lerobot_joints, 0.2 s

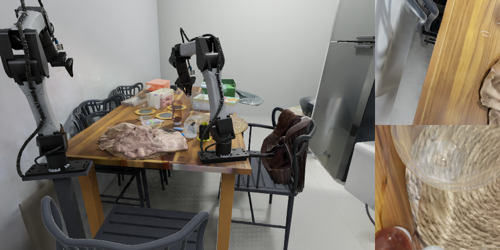R joints 18 111 104 -71 20 46, 414 -233 174, 30 -26 -92, -51 -85 8, 16. L joints 12 76 98 -85 6 10, 271 347 314, 46 -1 -89, 0 -100 2, 93. Camera -727 -57 451, 92 -14 -37, -15 -99 0
{"right_j1.pos": 18.2, "right_j2.pos": 111.4, "right_j3.pos": 104.2, "right_j4.pos": -70.5, "right_j5.pos": 19.7, "right_j6.pos": 46.3, "right_grip.pos": 18, "left_j1.pos": 11.7, "left_j2.pos": 76.4, "left_j3.pos": 97.7, "left_j4.pos": -84.5, "left_j5.pos": 6.3, "left_j6.pos": 10.2, "left_grip.pos": 100}

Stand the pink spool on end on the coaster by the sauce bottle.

{"right_j1.pos": 22.6, "right_j2.pos": 119.0, "right_j3.pos": 113.4, "right_j4.pos": -70.3, "right_j5.pos": 29.8, "right_j6.pos": 54.4, "right_grip.pos": 14, "left_j1.pos": 11.7, "left_j2.pos": 76.4, "left_j3.pos": 97.7, "left_j4.pos": -84.5, "left_j5.pos": 6.3, "left_j6.pos": 10.2, "left_grip.pos": 100}
